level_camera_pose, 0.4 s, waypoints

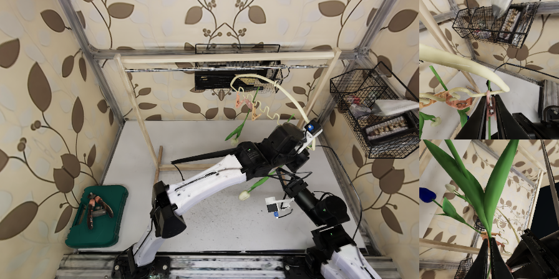R 233 624 371, -56 -13 82, -31 -88 -35, 4. L 287 536 401, 76 43 49, 51 8 -86, 16. Camera 892, -1 77 64, 100 1 0
R558656343444487582469412465004 L572634350576543549551508414016

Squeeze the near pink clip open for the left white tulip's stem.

R558655343445486582469412464000 L572634350576544548550508414014
